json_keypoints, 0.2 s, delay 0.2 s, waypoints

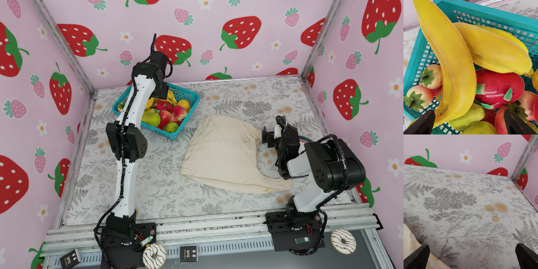R 368 -316 85, 96 -11 -27, -7 -98 16, 92. L 537 206 170, 46 24 -86, -8 -95 -31, 74. Camera -164 27 900, 54 -2 -84, -8 -100 -2
{"right": {"points": [253.1, -302.4, 117.3, 371.8, -260.9, 76.0, 363.9, -371.0, 93.7]}, "left": {"points": [482.0, 176.7, 272.6, 532.9, 161.5, 155.3, 540.8, 250.0, 184.5]}}

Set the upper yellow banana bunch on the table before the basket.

{"left": {"points": [480.1, 179.5, 269.7, 530.1, 169.7, 151.6, 537.5, 255.9, 183.6]}}
